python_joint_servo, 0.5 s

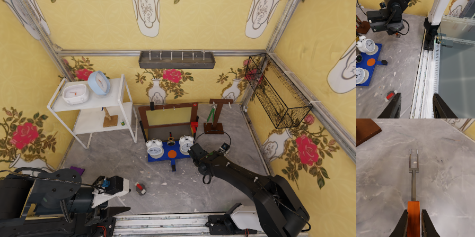R joints 32 80 43 -46 41 76, 255 -276 76, 44 -51 -74, -72 -69 4, 16. L joints -78 49 75 -66 3 0, 40 82 320, 12 -76 -64, -98 -17 2, 45. Camera -63 -63 801, 65 -2 -76, -2 -100 1
right.servo_j([0.566, 1.396, 0.745, -0.797, 0.715, 1.319])
right.gripper.move(0.016)
left.servo_j([-1.368, 0.861, 1.300, -1.144, 0.046, 0.004])
left.gripper.move(0.045)

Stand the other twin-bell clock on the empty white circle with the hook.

right.servo_j([0.277, 1.755, 0.888, -0.780, 0.797, 1.607])
right.gripper.move(0.000)
